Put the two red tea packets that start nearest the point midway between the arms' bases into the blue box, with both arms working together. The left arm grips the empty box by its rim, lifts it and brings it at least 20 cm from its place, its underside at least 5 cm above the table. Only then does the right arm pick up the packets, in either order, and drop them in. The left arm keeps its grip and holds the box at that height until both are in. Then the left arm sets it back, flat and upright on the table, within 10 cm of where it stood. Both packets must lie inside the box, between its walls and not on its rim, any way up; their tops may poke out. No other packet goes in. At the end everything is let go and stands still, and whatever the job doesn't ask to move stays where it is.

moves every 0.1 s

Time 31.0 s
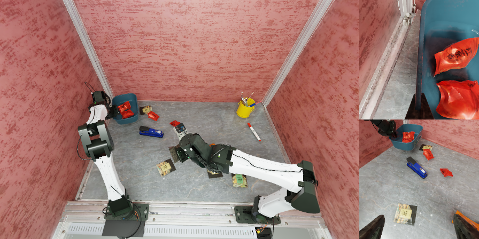C551 R501655341452557567581500558092 L396699418492582556593486533004

R499504501 L468528517504490505496
R499503501 L475522514504493505496
R498503501 L481511511504495505496
R499502501 L484507508504496505496
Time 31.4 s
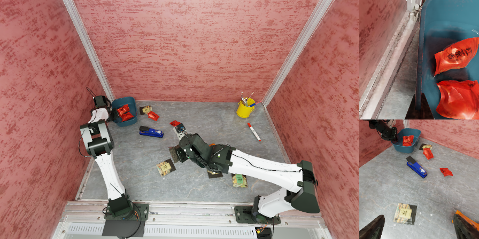C551 R501656341453558567581499558092 L393708421490582556592486536004

L486505504503496504496
L487504502502496504496
L487504501501496504530
L488503501501496503530
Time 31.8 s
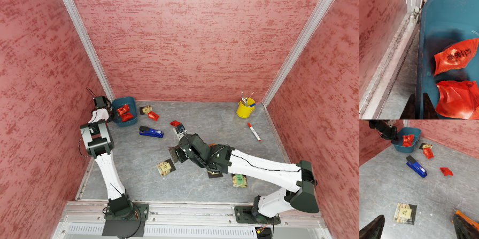C551 R501656341453558567581499558092 L392708422489581557592486536012

L488503500500496503520
L488504499500496503500
L490505498499496503500
L493505499499497502500
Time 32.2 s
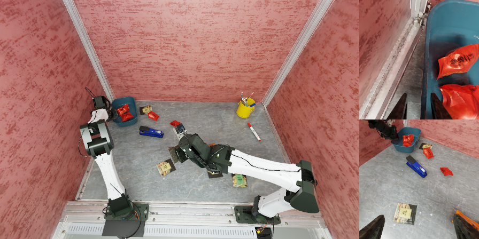C551 R501656341453558567581499558092 L390708422487580559591487538033

L499502494498498501515
L504498489497499500515
L511483479497500499516
L516464472498500499508
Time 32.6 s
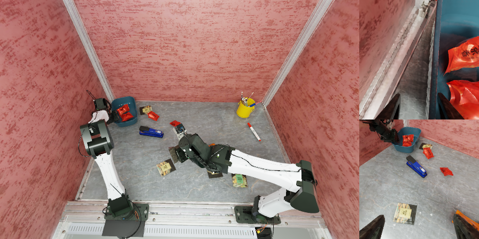C551 R501656341453558567581499558092 L391711418486583554591488540053

L519438466501501500522
L520421464503501502519
L517425471505501502528
L514439476505501502519
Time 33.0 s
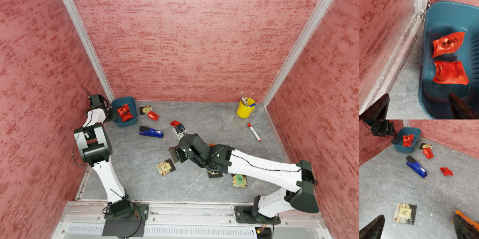C551 R501656341453558567581499558092 L394693409485581557591488540086

L511467483502501501510
L509487487
L507493491
L506491494
